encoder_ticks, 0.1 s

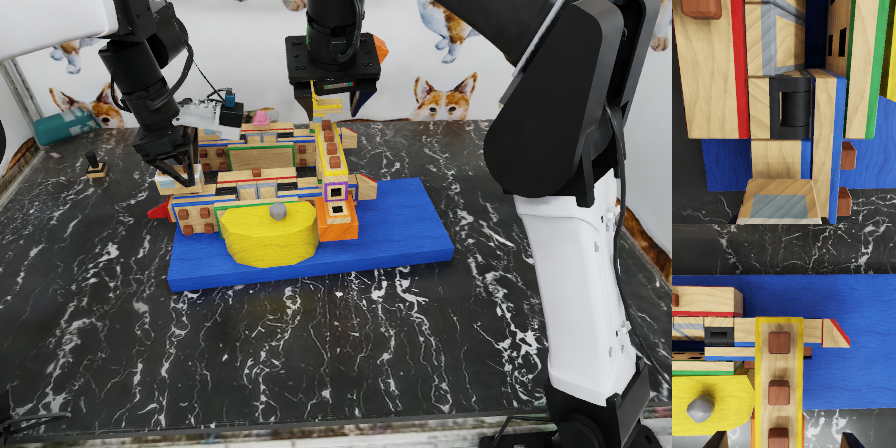R joints 38 118 135 -90 11 33, 357 -58 243, 35 3 -94, 9 -100 0, 51. L joints -16 120 112 -79 11 70, 388 155 130, 1 -20 -98, -100 -6 1, 31. Camera -158 -35 505, 74 -4 -67, -6 -100 0
2481,3386,3584,1028,2177,2428,51,1868,3408,3326,1148,2171,2846,31

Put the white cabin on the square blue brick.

2481,3386,3584,1028,2177,2428,52,1868,3410,3318,1154,2171,2844,0
